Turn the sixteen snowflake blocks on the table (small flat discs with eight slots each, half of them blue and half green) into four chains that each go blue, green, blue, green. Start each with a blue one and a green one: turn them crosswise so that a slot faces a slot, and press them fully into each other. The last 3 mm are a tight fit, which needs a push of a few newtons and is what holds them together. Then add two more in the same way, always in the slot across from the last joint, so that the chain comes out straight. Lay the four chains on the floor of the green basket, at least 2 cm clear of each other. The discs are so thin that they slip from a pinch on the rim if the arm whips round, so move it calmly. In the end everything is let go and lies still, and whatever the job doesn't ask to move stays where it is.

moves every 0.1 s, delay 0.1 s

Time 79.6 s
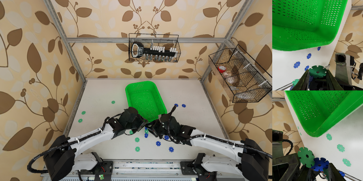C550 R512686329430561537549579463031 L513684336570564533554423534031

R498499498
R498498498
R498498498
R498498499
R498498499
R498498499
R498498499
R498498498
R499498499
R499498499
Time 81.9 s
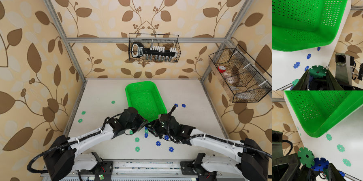C550 R512685329430561537549579462031 L513684336570564534554423534031

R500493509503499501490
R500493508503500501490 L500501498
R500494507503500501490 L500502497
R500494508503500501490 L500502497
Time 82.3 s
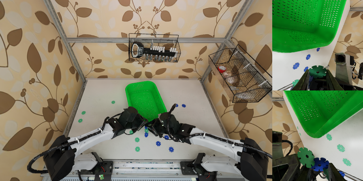C550 R512685330430562536550578462031 L513683337570563534554422533031

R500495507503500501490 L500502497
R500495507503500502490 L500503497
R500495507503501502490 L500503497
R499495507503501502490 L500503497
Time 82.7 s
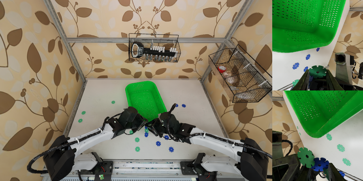C550 R512685330430562535550578463031 L513683337570563534553422533031

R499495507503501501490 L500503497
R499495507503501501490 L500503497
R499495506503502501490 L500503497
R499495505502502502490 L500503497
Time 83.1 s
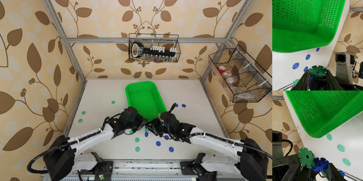C550 R512685330430562535550578463031 L513683337570563535553422533031

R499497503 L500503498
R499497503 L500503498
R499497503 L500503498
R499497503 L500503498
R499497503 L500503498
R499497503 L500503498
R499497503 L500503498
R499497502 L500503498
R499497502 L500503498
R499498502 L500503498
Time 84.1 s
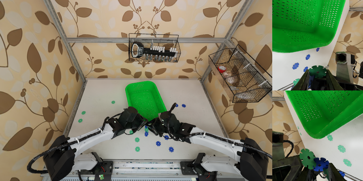C550 R512684331430561535550578463031 L513683337570563535553422533031

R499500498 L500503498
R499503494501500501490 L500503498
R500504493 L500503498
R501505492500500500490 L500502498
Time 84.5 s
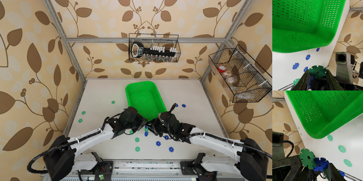C550 R512685331430561536549579463031 L513683337570563535554422533031

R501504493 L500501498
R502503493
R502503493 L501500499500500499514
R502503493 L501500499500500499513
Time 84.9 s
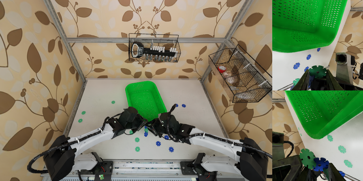C550 R512685331430561537548579463031 L513684336569564534554423534033

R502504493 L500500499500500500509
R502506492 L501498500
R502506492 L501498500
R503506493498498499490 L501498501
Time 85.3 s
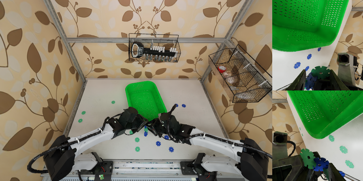C550 R511684331429559538547580463031 L512684336569564533554424535043

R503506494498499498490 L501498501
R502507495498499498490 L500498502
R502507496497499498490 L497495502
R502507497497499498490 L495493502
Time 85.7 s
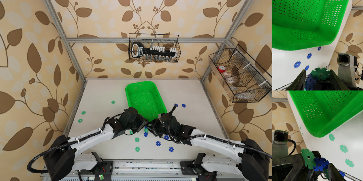C550 R511684330429559538547581464031 L513684335569564533555424534043

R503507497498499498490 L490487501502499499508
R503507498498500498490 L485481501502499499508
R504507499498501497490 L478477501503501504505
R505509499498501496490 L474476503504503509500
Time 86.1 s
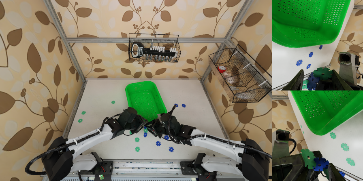C550 R510683329426557536546582465031 L511684334569566531556425535051

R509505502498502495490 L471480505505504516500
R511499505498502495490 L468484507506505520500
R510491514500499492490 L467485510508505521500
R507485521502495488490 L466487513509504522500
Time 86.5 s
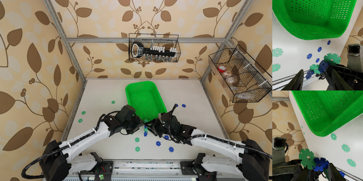C550 R511681331427557539546582465031 L504681330561576522570435530051

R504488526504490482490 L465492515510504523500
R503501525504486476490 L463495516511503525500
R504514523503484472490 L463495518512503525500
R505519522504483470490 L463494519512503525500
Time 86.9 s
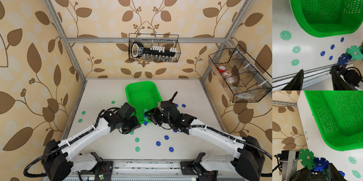C550 R511671344432559544555581477031 L497682327547587515585451520051

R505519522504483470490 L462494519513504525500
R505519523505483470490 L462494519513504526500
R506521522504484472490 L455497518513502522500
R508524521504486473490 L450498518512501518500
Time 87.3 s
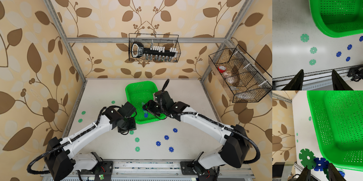C550 R509670356440568543573568494031 L489684326528595514595470510051

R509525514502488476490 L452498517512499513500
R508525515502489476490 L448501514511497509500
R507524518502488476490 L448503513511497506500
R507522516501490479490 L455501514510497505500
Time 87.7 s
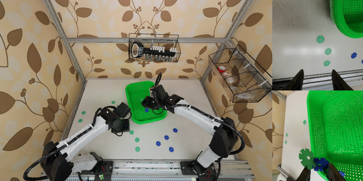C550 R508672365449574545584553508031 L477688326519597515598480507051

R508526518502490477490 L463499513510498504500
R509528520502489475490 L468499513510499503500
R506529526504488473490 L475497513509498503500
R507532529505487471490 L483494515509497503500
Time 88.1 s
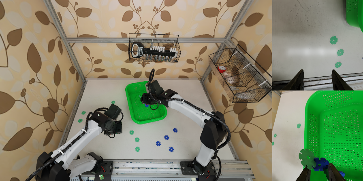C550 R507674374457577548590537521031 L466691325517597516598481507051

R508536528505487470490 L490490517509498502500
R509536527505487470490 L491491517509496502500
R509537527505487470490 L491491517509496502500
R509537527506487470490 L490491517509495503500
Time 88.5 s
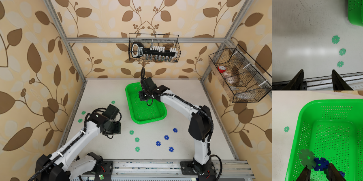C550 R506679387469578554593513535031 L465691325518597516598481505051

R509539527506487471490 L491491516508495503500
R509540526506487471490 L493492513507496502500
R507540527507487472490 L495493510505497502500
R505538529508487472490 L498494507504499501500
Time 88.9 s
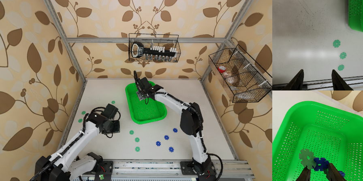C550 R506688397481578560588486546031 L463690327516596521598482507051

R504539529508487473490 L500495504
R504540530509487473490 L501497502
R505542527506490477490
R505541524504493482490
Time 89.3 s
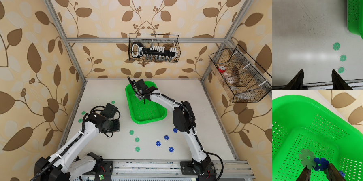C550 R505698408490572569573459554031 L463689329515596524598483507051

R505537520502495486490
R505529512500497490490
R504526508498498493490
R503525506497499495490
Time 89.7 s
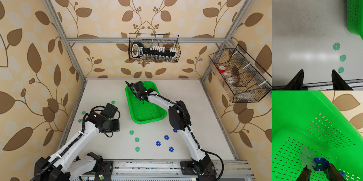C550 R506704414493570572567450555031 L463689329515596524598483507051

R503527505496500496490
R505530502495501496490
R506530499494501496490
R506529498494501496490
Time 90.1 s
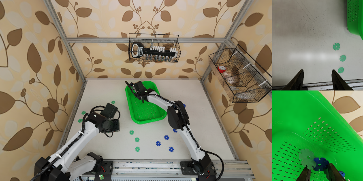C550 R505706417493568573566449554031 L463689329515596524598483507051

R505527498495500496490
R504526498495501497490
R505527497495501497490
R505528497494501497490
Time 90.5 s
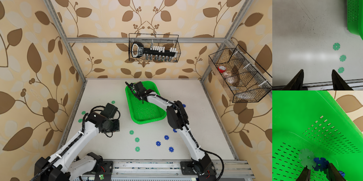C550 R505708418493568573566448554031 L463689329515596524598483507051

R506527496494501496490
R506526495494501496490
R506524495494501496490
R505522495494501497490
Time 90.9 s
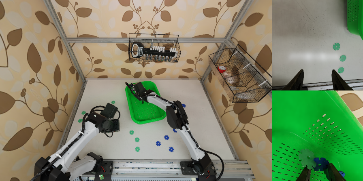C550 R505710418493568573566448554031 L463689329515596524598483507051

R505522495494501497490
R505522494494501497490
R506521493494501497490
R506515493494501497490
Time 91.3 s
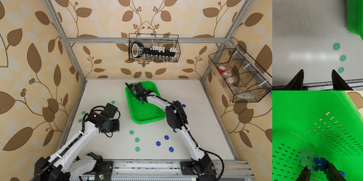C550 R505712418494569572566448555031 L463689329515596524598483507051

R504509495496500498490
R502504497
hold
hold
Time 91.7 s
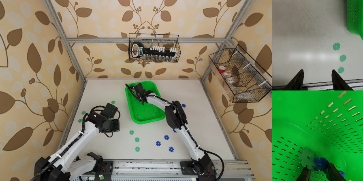C550 R507715417496572570565449556031 L463689329515596524598483507051

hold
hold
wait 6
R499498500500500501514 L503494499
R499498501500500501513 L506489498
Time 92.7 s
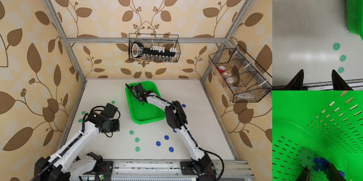C550 R507715417496572569565449557032 L463689329515596524598483507051

R499497500500500500509 L519483495499496500500
R500497499 L529482492496493501500
R500498499 L521490493495492502500
R501496498 L521497493494488503500
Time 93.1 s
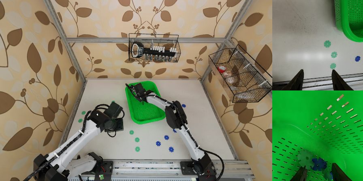C550 R507714417496572570565449557043 L471682328518595524598480505051

R501494497 L522502491494485504500
R501492496 L531501489494485505500
R500487493 L534503491494483504500
R501482490 L533506492494480504500
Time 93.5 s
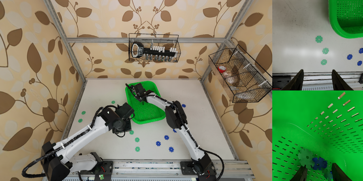C550 R507715417496572569565449557043 L482680324515597520597482514051

R501477488 L532509492494480505500
R505467484501502501508 L533513491494481505500
R506457481501502503508 L533515492494481505500
R506451480501502504500 L532517492495482504500
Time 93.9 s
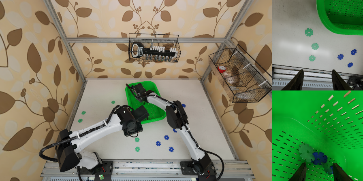C550 R508714414497574568565450557048 L496682321511598515595485529051

R507449479499504508500 L532520492495482504500
R508454477497506511500 L532522492495482505500
R511463473494507512500 L532524493495483504500
R514470472492507513500 L532527493495483504500
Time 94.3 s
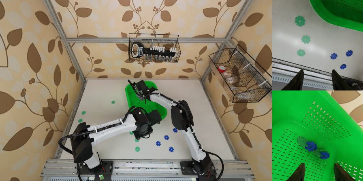C550 R510702410495574567571455555050 L508687319507599511590489543051

R516473471491508514500 L531529492494483504500
R516474472491508514500 L531530491494484504500
R519474473492509515500 L530533490493484503500
R520475472492509515500 L528536490493484503500
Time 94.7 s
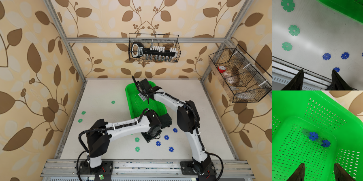C550 R514696402490578561579469552050 L520694317504600507583492555051

R519477471492509515500 L527536490493485503500
R519477470491509516500 L526539491493487503500
R519478467491509517500 L524542491494489503500
R517481471492508515500 L516536492495491503500
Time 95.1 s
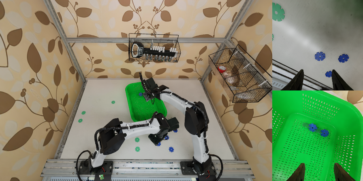C550 R519691395484581556587485546050 L530704316503600503575496566051

R519482467491509516500 L510535494496494503500
R520483464490510518500 L506532497497496503500
R524485458489511520500 L503525498497498503500
R525483458489512522500 L499518497498499503500
